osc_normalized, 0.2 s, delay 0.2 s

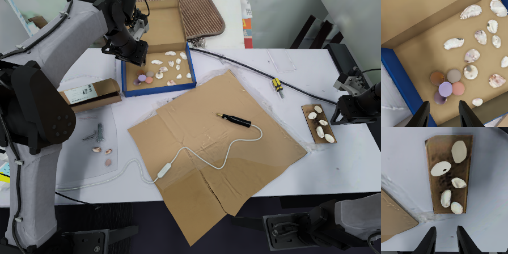R 277 -470 90, 1 0 -100, -4 -100 0, 28. L 542 134 92, 34 -11 -93, -40 -92 -4, 39. Camera 61 7 564, 42 -6 -90, -7 -100 3

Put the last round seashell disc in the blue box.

[0.000, 0.000, 0.000, 0.000, 0.000, 0.000, 0.40, 0.000, 0.000, -0.005, 0.000, 0.000, 0.000, 0.18]
